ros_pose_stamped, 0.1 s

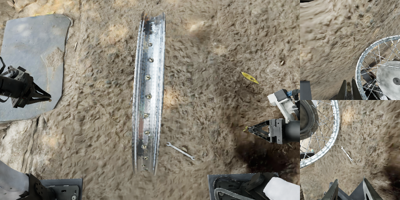R 181 -333 239, 24 60 -76, 16 -80 -58, 38. L 322 342 185, 3 -60 -80, 55 -65 52, 7. Camera 60 -1 870, 33 -2 -94, -3 -100 1
right_pose: {position: {x: 0.1814, y: -0.3332, z: 0.2388}, orientation: {x: -0.938, y: -0.036, z: -0.140, w: 0.316}}
right_gripper: {position: 0.0379}
left_pose: {position: {x: 0.3218, y: 0.3422, z: 0.1853}, orientation: {x: 0.906, y: 0.279, z: -0.078, w: 0.309}}
left_gripper: {position: 0.0069}

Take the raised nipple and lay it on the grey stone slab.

right_pose: {position: {x: 0.1829, y: -0.3769, z: 0.2199}, orientation: {x: -0.951, y: -0.110, z: -0.136, w: 0.256}}
right_gripper: {position: 0.0386}
left_pose: {position: {x: 0.3339, y: 0.3690, z: 0.1539}, orientation: {x: 0.914, y: 0.289, z: -0.091, w: 0.270}}
left_gripper: {position: 0.0000}
